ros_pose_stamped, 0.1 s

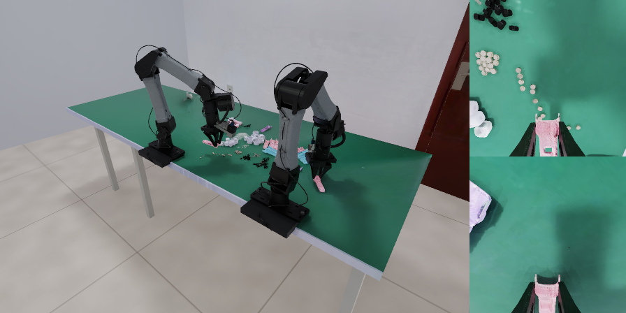R 237 -334 19, -2 1 -100, 69 -72 -2, 24. L 119 93 71, 1 -16 -99, -99 -11 1, 24. Camera -632 -665 618, 65 57 -50, 65 -76 -1
right_pose: {position: {x: 0.2367, y: -0.3337, z: 0.0189}, orientation: {x: -0.928, y: -0.372, z: 0.007, w: 0.006}}
right_gripper: {position: 0.0239}
left_pose: {position: {x: 0.1191, y: 0.0929, z: 0.0706}, orientation: {x: 0.744, y: -0.663, z: 0.056, w: 0.055}}
left_gripper: {position: 0.0240}

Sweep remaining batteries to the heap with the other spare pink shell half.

right_pose: {position: {x: 0.2467, y: -0.3339, z: 0.0463}, orientation: {x: -0.928, y: -0.372, z: -0.016, w: -0.005}}
right_gripper: {position: 0.0128}
left_pose: {position: {x: 0.1288, y: 0.1287, z: 0.0755}, orientation: {x: 0.746, y: -0.660, z: 0.063, w: 0.061}}
left_gripper: {position: 0.0135}
